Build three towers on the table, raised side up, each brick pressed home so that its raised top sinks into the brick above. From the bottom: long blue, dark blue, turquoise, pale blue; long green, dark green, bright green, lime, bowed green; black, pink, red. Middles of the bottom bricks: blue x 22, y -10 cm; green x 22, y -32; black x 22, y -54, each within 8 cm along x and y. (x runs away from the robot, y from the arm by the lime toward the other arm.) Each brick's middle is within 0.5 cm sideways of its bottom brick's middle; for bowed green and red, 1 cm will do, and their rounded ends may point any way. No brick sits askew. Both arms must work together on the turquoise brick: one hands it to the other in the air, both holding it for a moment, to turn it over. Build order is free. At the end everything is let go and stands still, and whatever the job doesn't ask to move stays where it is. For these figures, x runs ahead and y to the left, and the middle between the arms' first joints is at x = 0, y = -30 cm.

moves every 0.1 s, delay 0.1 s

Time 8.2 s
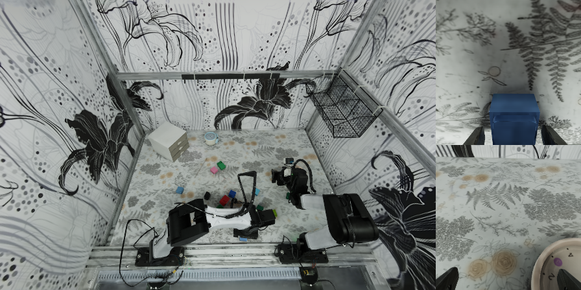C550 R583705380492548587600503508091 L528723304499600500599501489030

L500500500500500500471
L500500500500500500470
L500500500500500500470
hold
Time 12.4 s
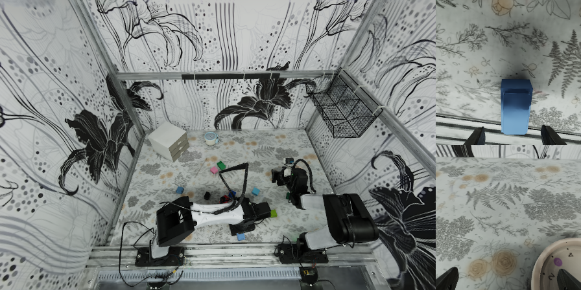C550 R583705380492548587600503508091 L523714306500600500598500522048

L500498502
L500498502
L500498502
L500498502
L500498502
L500498502
L500498501
L500498500
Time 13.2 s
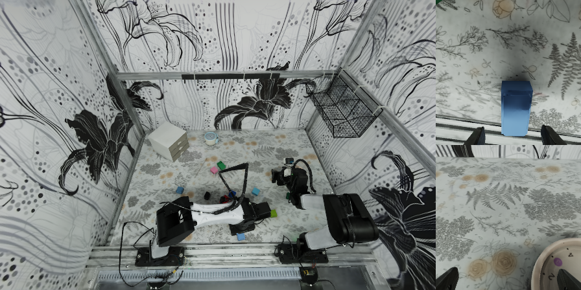C550 R583705380492548587600503508091 L523714307500600501597500522048

L500498500
L500498500
L500498500
L500498500
L500498500
L500498500
L500498500
L500498500
L500498500
L501501499
L502503499
L502508498
L502514498500501500500
L501518499
L501520499
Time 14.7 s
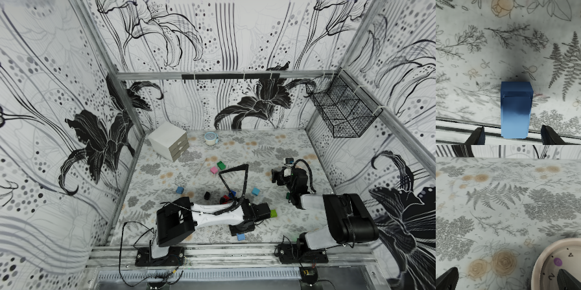C550 R583705380492548587600503508091 L523715306500600501598499522048

L501519500
L501519500
L501516500
L501514500
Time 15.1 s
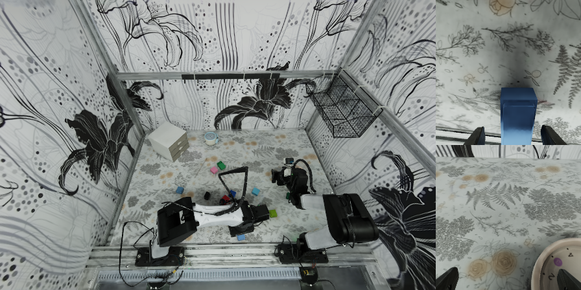C550 R583705380492548587600503508091 L523718306501600501598499522048

L500511500
L500510499
L499510499
L499510499
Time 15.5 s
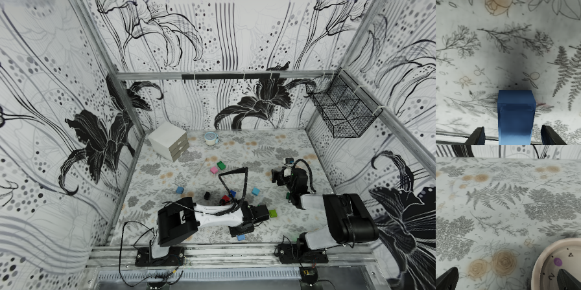C550 R583705380492548587600503508091 L523719306502600501598498522048

L498510499
L499509499
L498509499
L498509499
L498509499
L498509499
L498509499
L499508499
L499505500
hold
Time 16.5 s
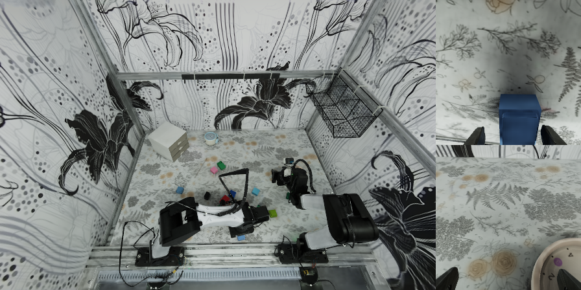C550 R583705380492548587600503508091 L523721306500600501598500522048

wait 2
L502502499
L503504498499501501500
L503506497
L504505497499502501500
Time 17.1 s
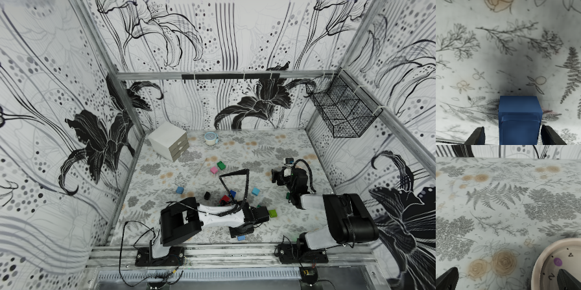C550 R583705380492548587600503508091 L522722306499600501598501521048

L505501497
L506498498
L506497499
L506497500
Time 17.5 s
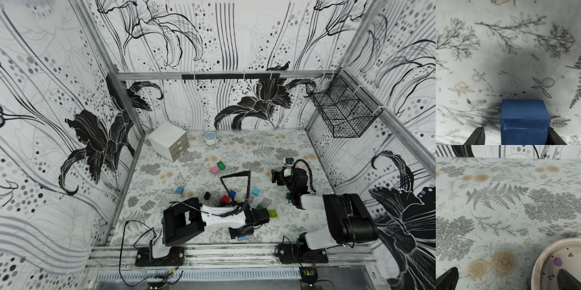C550 R583705380492548587600503508091 L522724305497600500598503521048

L506497500
L506497500
L506497500
L505497500
L503498499
hold
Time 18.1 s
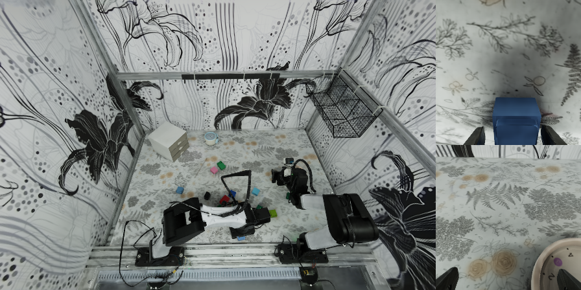C550 R583705380492548587600503508091 L524723306499600501598501520048

hold
hold
L499500499499500500460
L500500499499500500460
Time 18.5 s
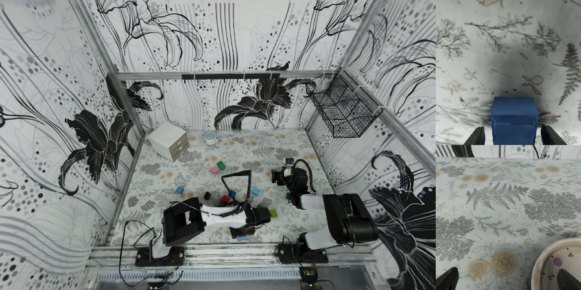C550 R583705380492548587600503508091 L524723305499600500598501520031

L499500499499500500470
L499500499500500500470
L499500500500500500470
hold
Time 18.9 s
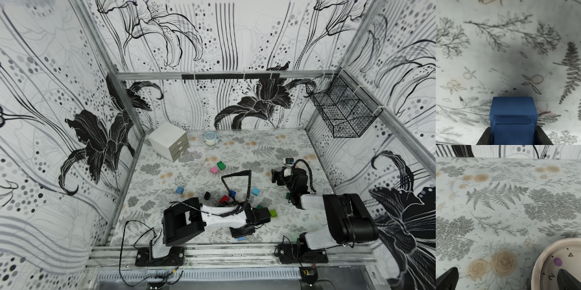C550 R583705380492548587600503508091 L524723305499600500598501520031

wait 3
L499491500
L499481500
L492464503
L485450507
L459456519500502500490
L438467530500503500490
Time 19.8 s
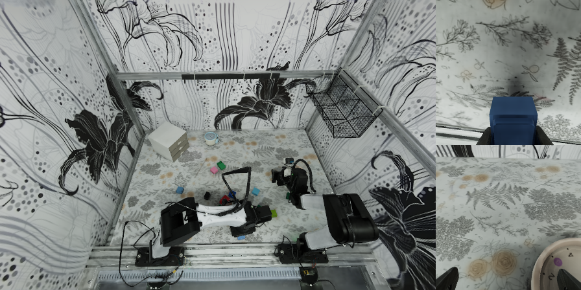C550 R583705380492548587600503508091 L522713307500600500598500518031

L419484537500505501490
L414496536500507503490
L420499535501511502490
L425498535501513500490
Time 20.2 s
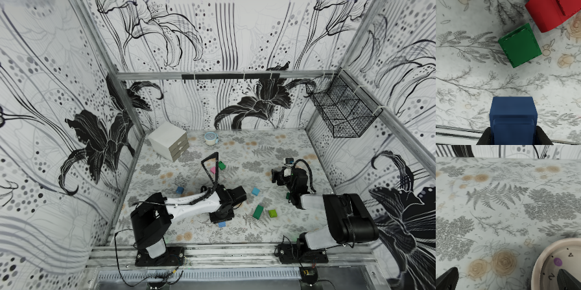C550 R583705380492548587600503508091 L495710319498600499598502519031

L426498536502513499490
L425499537503514499490
L430502534503514500490
L435505532503514500490
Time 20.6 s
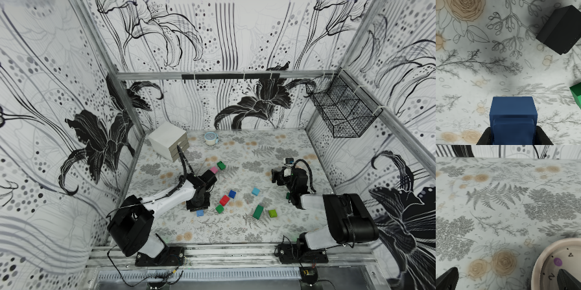C550 R583705380492548587600503508091 L471710331499600499599501515031

L452515524503514500490
L465524518503513500490
L482526510503511500490
L492525507503508500490
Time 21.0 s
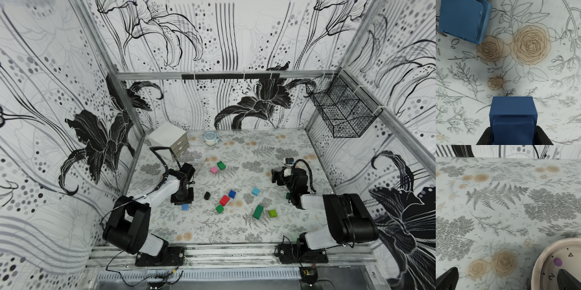C550 R583705380492548587600503508091 L458715337499600499600501508031

L497518506503504500490
L498514506503502500490
L498511505503500500490
L497511502
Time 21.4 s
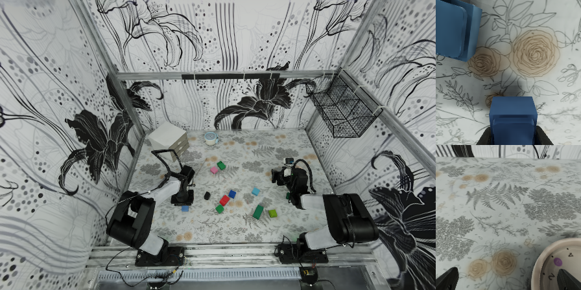C550 R583705380492548587600503508091 L457720338500600500600500502031

L497510501
L497509501
L497507501
L496505500
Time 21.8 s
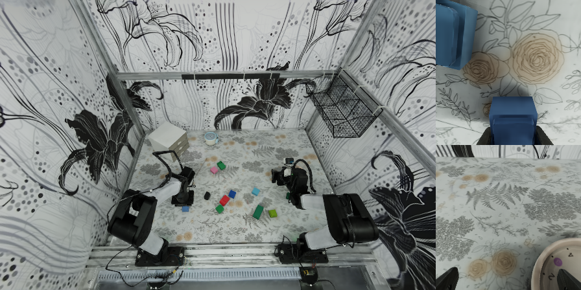C550 R583705380492548587600503508091 L457722338500600500600500502031

L496503500
L496503499
L496503499
L496503499
L496503499
L496503498
L496503498
L496503498
R496500494498501501460 L498500499500499500517
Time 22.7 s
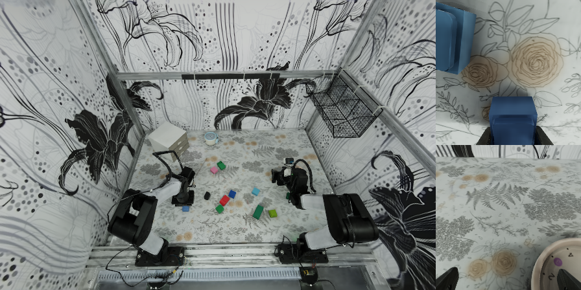C550 R583705380492548587600503508091 L458723338500600501600500502031

R491501487495502501460 L500498501500500500517
R484501477490505502475 L500491501500500500515
R480503468486507503495 L500483502
R481509461480511504500 L500473503
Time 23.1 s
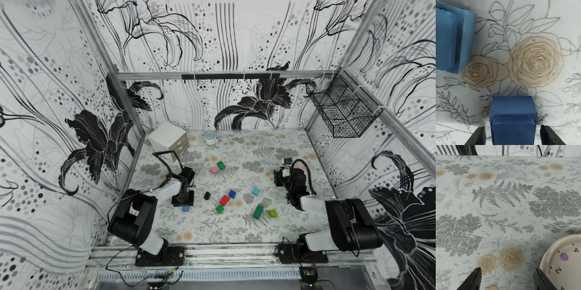C550 R579704377492551586600504507049 L457723338500600501600500502046

R484514457474515505500 L501464504
R485515456470518505500 L500464503
R485513455468520505500 L499470500
R486513449465522505500 L498481497
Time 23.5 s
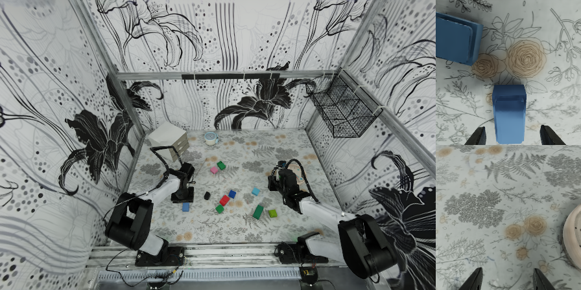C550 R568704366495569572599511497048 L458714340500600502600500502046

R486514443461524504500 L498487497
R485515437457525504500 L499490499
R483517431454527504500 L500490502
R481516425454526504500 L501490504503499499500
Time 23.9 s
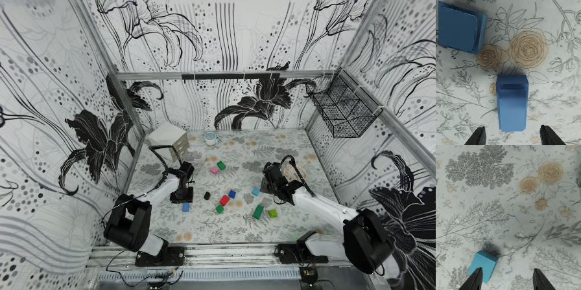C550 R558705353499590544596513475048 L457714338499600499600501502046

R479514422456525504500 L501490504503499499500
R481513427462521503500 L501490505503499499500
R483513435469518502500 L501490504503499499500
R491515453478514500500 L501490504503500499500
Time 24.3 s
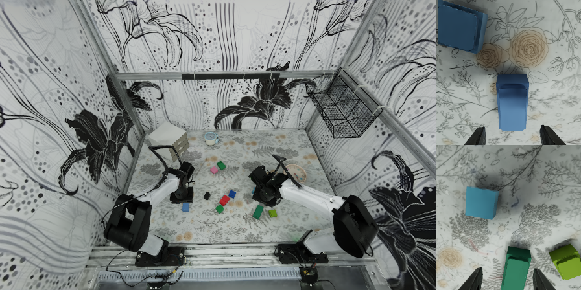C550 R551709338499599514590507457048 L457714338499600499600501502046

R496516469486510499500 L501490505503500499500
R502512481492506498500 L501490505503499499500
R505508486494504497500 L501490505503499499500
R506505488495502497500 L501490505503499499500
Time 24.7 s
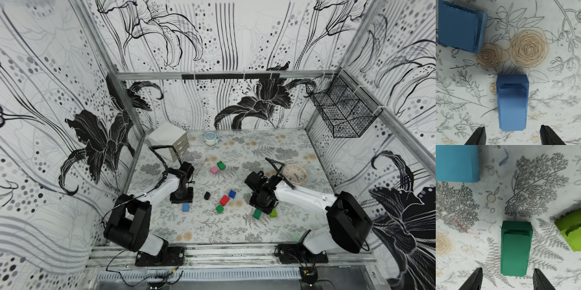C550 R548713330498600502586503448048 L457713338499600499600501502046

R506504490496501497500 L501490504503499499500
R506504490496501497500 L501490505503499499500
R506504490496500497500 L501491504503500499500
R506504490496500497500 L500493503
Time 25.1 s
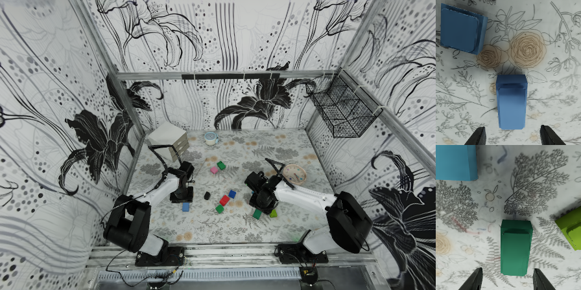C550 R547713330497600502585503448048 L458713339500600500600500502046

R506504490496500497500 L500494502
R507504490496500496500 L500494503
R507504490496500496500 L500494503
R507504490496500496500 L500494502
R507504490496500496500 L500494502
R507504490496500496500 L500494502
R507503490496500496500 L500494502
R507502492497500497500 L500494502
R505501494498500498500 L500495502
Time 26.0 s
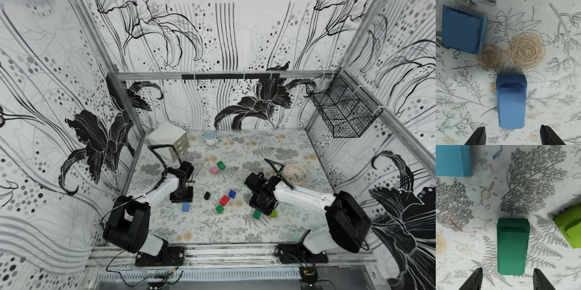C550 R548713329499600500585501448048 L458712339500600501600500502046

R504501496 L500497502
R503500497 L500498502
R503500497
R503500497
R503500497
R503500497
R503500497
R502500498
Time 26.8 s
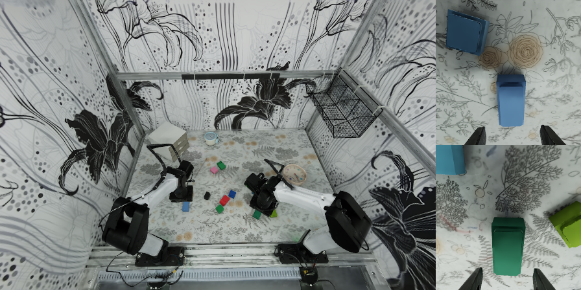C550 R549714328500600499585500448048 L458711339500600502600500502046

R501499499
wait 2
R500501502
R499504504
R499510504500501500500
R499515505
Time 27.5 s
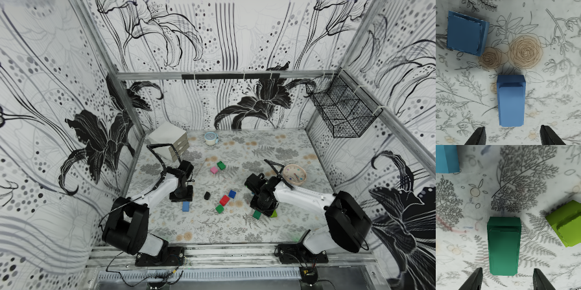C550 R549714328501600498585498448048 L458711339500600502600500502046

R499518505
R498518506
R496515507502501502500
R496512508503501502500
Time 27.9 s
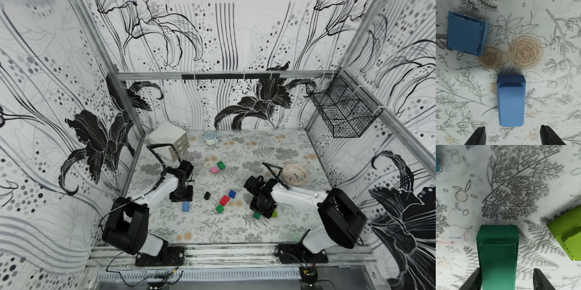C550 R550719327502600496585496448048 L458711339500600502600500502046

R496508508503501502500
R497506507502501502500
R498504506
R498503506
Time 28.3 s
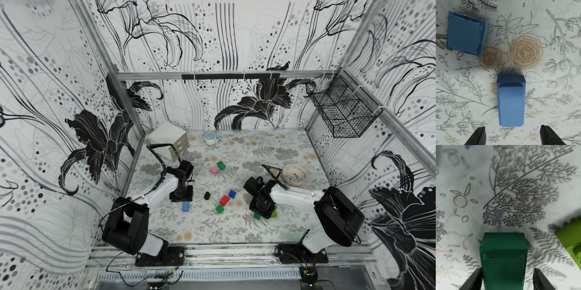C550 R549722328501600497585498448048 L458711339500600502600500502046

R498503505
R498502504
R498502504
R499502504
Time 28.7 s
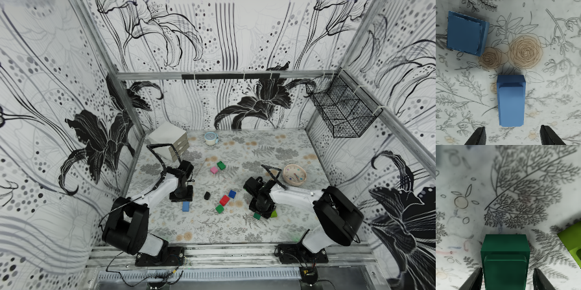C550 R549722328501600498585498448048 L458711339500600502600500502046

R499502505
R499502504
R499501504
R499501504
R499501504
R499501504
R499501504
R499501503
R499501503
R500501502
R500501502
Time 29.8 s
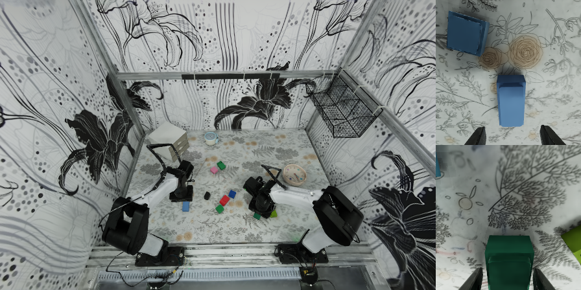C550 R548722328500600498585499448048 L458711339500600502600500502046

hold
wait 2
R501500501500500500460
R500500501500500500460
R500500501500500500469
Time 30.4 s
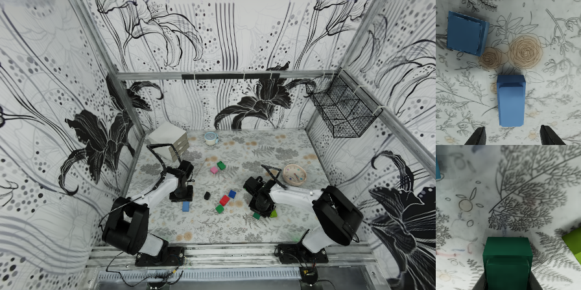C550 R549722329500600498585499447031 L458711339500600502600500502046

R500500501500500500469
R500500501501500500469
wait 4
R500492501
R500484501
R491475502500493500490
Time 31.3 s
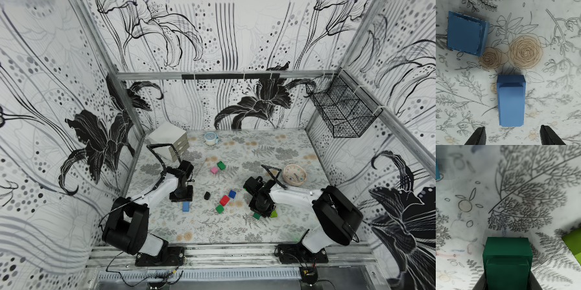C550 R549722328501600498585498447031 L458711339500600502600500502046

R482466505501486501490
R471469508501475501490
R467479505500466500490
R469491501499463498490
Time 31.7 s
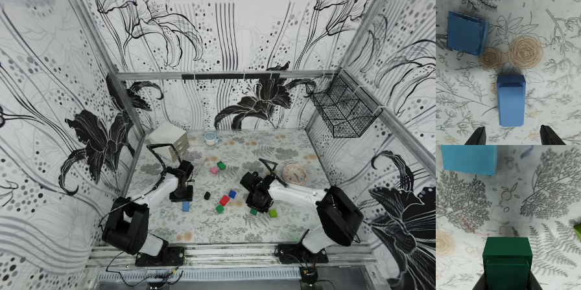C550 R541714332498600501593502462031 L458711339500600502600500502046

R471498500498463497490
R475504501499468498490
R477509503500473499490
R485513502500482500490
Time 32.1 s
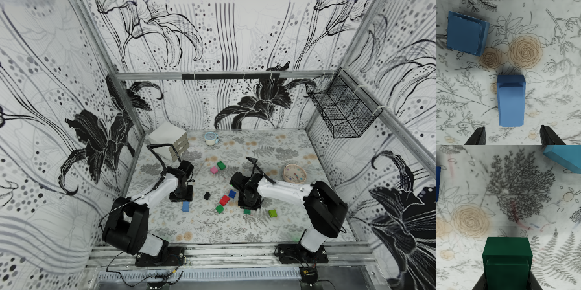C550 R534716332501600498599499489031 L458711339500600502600500502046

R488513503501488501490
R490509504502493502490
R493508502501495501490
R496509500501496500490
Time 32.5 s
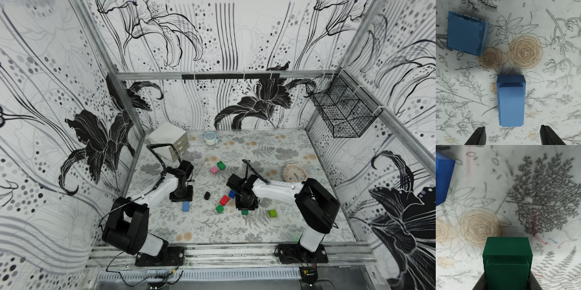C550 R531720333501600498600499499031 L458711339500600502600500502046

R497509498500497500490
R498509498500497500490
R497507498500497500490
R497505499500497500490
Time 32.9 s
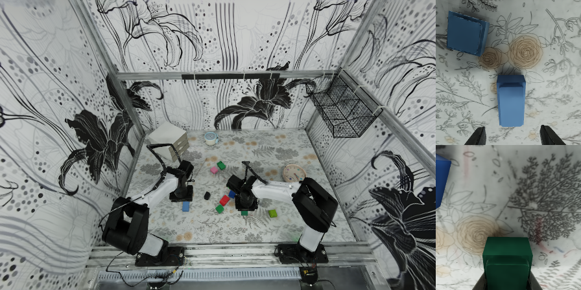C550 R531722333501600498600499499031 L458711339500600502600500502046

R497503498
R498503498500497499490
R498503498500497499490
R498503498
R498503498
R498503498500497499490
R498503498
R498503498
R499501499500499500517 L506495501
R501499501500500500517 L512489502
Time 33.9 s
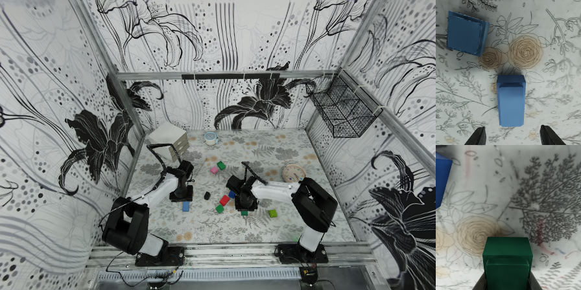C550 R531722333501600499600499501031 L458711339500600502600500502046

R501491500499501500516 L532490505500505500500
R503484500 L549494506499508500500
R511469500499503500500 L567500507497514501500
R517456502500506501500 L574503509497516501500
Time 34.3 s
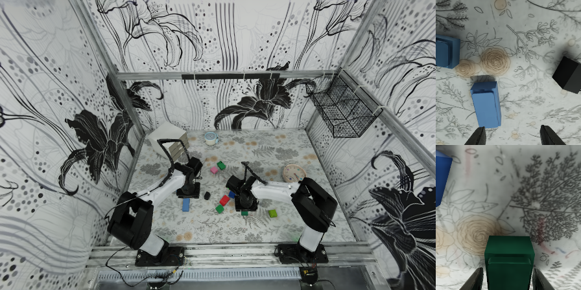C550 R531722332502600498600498501047 L472708343500600503600500491046

R535447502501513502500 L578503510498518501500
R550444503501519502500 L579503509498519501500
R558451499499522500500 L573503507497518502500
R560461494497522498500 L568504506497517502500
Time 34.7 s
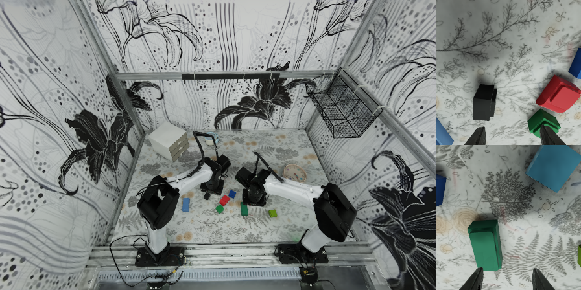C550 R543706336497600502599503485047 L500709350501600503595500470046

R552471489495518497500 L553508502496513503500
R545476488495514497500 L541512499496510503500
R533481489496509498500 L521516495496506503500
R525483491498506499500 L508519493496504503500
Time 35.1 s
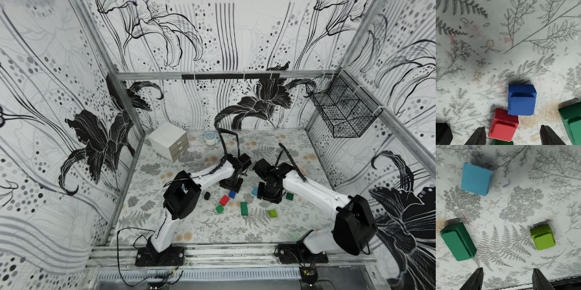C550 R557699335500600500595500468047 L517712353501600503591500458046

R515487493499503500500 L500514492496502503500
R509490495 L500509493497501502500
R505492496 L500506493
R504493497 L500504494
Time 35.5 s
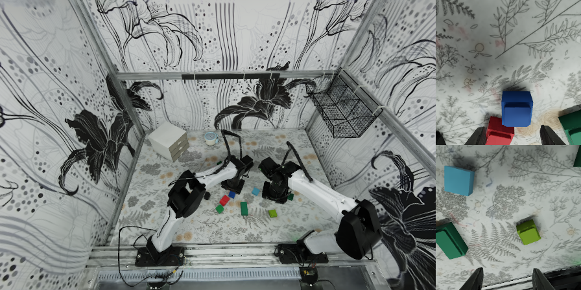C550 R559697335501600498594499466047 L517715353499600501591501458046

R504493497 L500504494
R504493497 L500504493
R503493497 L500504493
R502494498 L500504493
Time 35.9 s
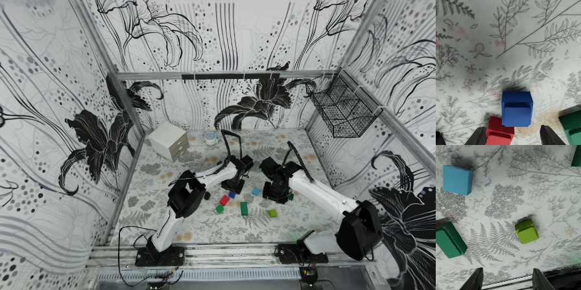C550 R560697334501600498594499466047 L517715353499600501591501458046

R502495498 L500504494
R502495499 L500504494
R502495499 L500504494
R501495499 L500504494
R501495499 L500504494
R501495499 L500504494
R501495499 L500504494
R501495499 L499504495
R501495499 L498504496
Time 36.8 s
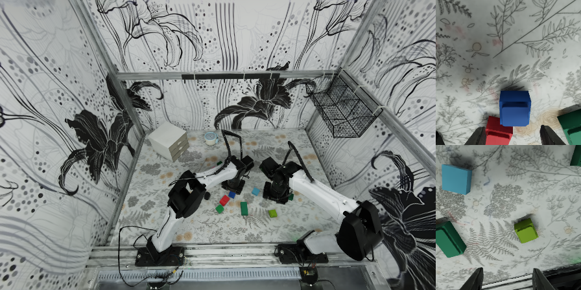C550 R560697334501600498594499466047 L517715352499600501590501457046

R501496500 L498503497
R500497500 L498502498
R499498501 L497502497
R499498501 L498502498
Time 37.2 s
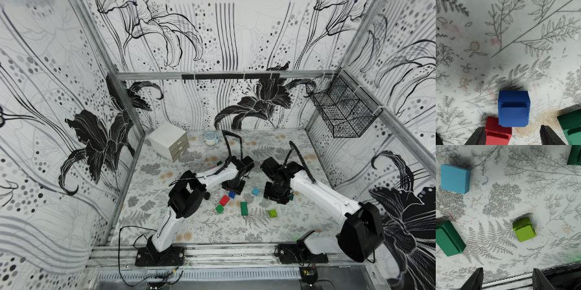C550 R561696334501600498594499466047 L517715352499600501590501457046

R499498501 L498502498
R499498501 L498502498
R499498501 L498502498
R499498501 L498502498
R498498501 L499503498
R498498501 L499505499
R498498501 L500510499499501500500
R498498501 L500513500
R498498501 L501515500
R499499501 L502515502
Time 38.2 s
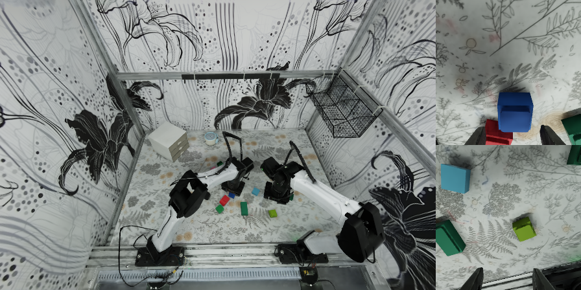C550 R561696334500600499594499466047 L517719351498600499590502457046

L503512502
L503509503
L503506503
L503505502
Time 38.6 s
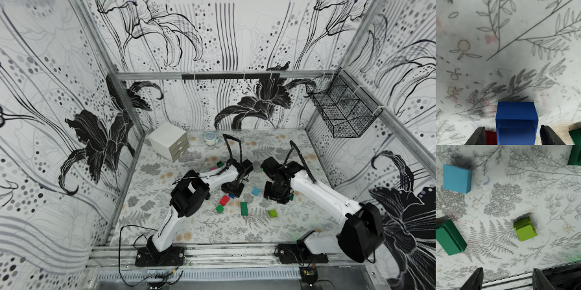C550 R561696334500600499594500466047 L517722351498600499590502457046

L502504502
L501503502
L502502501
L501502501
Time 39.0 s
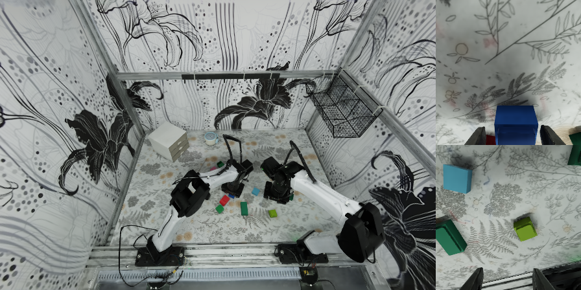C550 R561696334500600499594500466047 L517722351498600499590501457046

L501502501
L501502501
L501502501
L501501501
L501501501
L501501501
L501501501
L501501501
L501501501
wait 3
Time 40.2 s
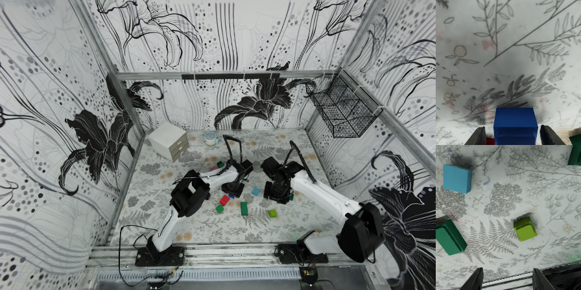C550 R561695334500600499594500466047 L517723352499600500590501456046

L501500500501500500460
L500500500501500500460
L500500500500500500471
L500500500500500500470
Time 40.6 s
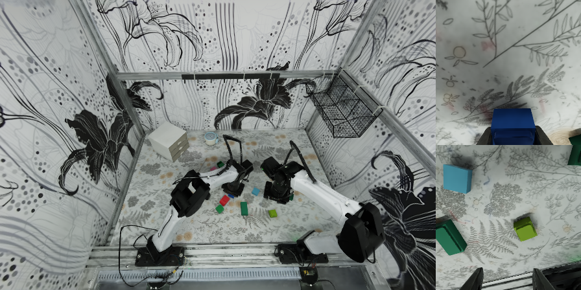C550 R561696334500600499594500466047 L517723352499600500590501456030

L500500500500500500470
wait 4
L500491500
L500483500
L499464500
L499445501501499500490
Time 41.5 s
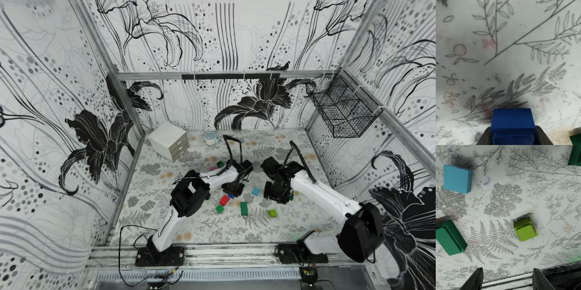C550 R560695334500600499594500466047 L517722351498600499590501456030

L481435498502494499490
L460433492501490499490
L435446484500485500490
L421461484500481500490
